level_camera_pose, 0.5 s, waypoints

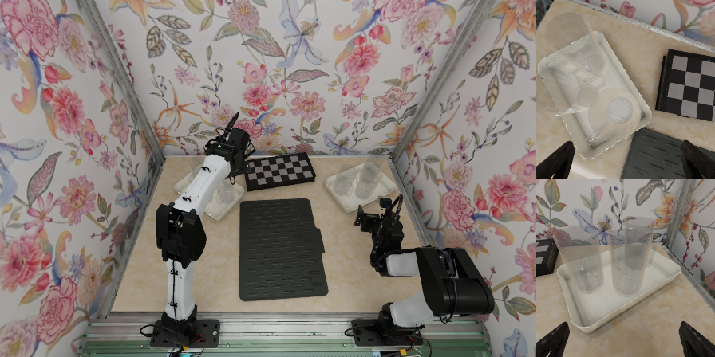R 390 784 501, 15 24 96, 99 -3 -15, 92. L -146 698 611, -22 83 52, 92 0 39, 92. Camera 901, 0 77 64, 100 0 0
R597696375515524596599497485092 L463674403478583552592500539092

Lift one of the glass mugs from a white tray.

L461682401482592536591502542092
